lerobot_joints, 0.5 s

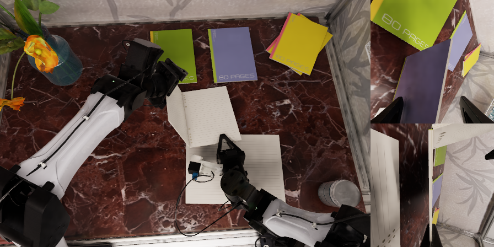R joints 49 95 17 52 40 -75, 299 -122 71, 94 11 -34, 33 8 94, 2. L joints -28 119 95 -28 16 -75, 451 3 132, 39 -54 -75, 50 -55 66, 74. Camera 154 8 758, 27 -3 -96, -6 -100 2
{"right_j1.pos": 49.2, "right_j2.pos": 95.2, "right_j3.pos": 16.9, "right_j4.pos": 51.7, "right_j5.pos": 39.6, "right_j6.pos": -75.1, "right_grip.pos": 2, "left_j1.pos": -28.1, "left_j2.pos": 118.6, "left_j3.pos": 95.3, "left_j4.pos": -27.9, "left_j5.pos": 16.4, "left_j6.pos": -74.8, "left_grip.pos": 78}

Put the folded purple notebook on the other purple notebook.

{"right_j1.pos": 49.1, "right_j2.pos": 95.3, "right_j3.pos": 16.7, "right_j4.pos": 51.2, "right_j5.pos": 41.0, "right_j6.pos": -76.2, "right_grip.pos": 0, "left_j1.pos": -32.5, "left_j2.pos": 118.5, "left_j3.pos": 93.8, "left_j4.pos": -19.1, "left_j5.pos": 7.4, "left_j6.pos": -80.6, "left_grip.pos": 75}
